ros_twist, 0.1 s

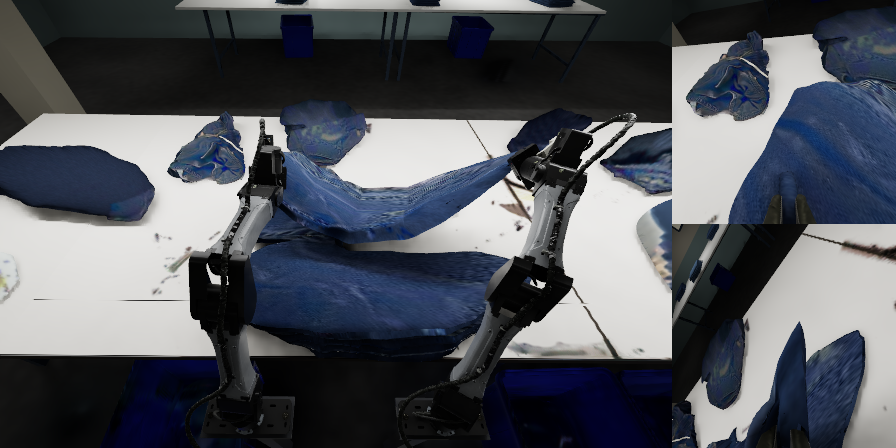R 552 -461 367, 91 -5 -42, -36 -62 -70, 9. L 580 241 300, 88 29 -37, 23 -95 -18, 9. Camera -118 34 850, 66 -1 -75, 1 -100 1

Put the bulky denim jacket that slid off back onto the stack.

right_twist: {linear: {x: -0.023, y: 0.002, z: -0.004}, angular: {x: 0.05, y: 0.06, z: 0.06}}
right_gripper: {position: 0.000}
left_twist: {linear: {x: -0.042, y: 0.002, z: 0.021}, angular: {x: -0.03, y: -0.08, z: 0.15}}
left_gripper: {position: 0.000}
